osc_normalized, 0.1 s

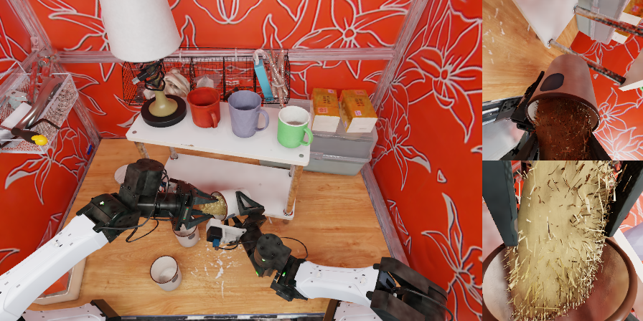R 262 -33 241, 90 44 7, 15 -45 88, 73. L 232 24 278, 23 -85 -48, 50 -32 80, 42. Camera -126 -55 882, 64 0 -76, -1 -100 -1

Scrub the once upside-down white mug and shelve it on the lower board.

[-0.006, 0.002, 0.002, 0.000, 0.000, 0.000, -0.33, 0.000, -0.001, -0.002, 0.082, -0.177, -0.130, 0.33]
